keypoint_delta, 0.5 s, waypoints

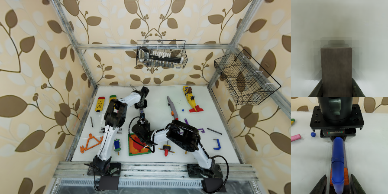R -41 813 452, -9 34 94, 100 3 8, 34. L -58 852 595, -2 96 28, 99 -1 12, 34. Camera 871, -2 77 64, 100 2 0

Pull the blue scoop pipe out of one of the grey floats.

R501501495535504502468501497 L500500500466501495534499504
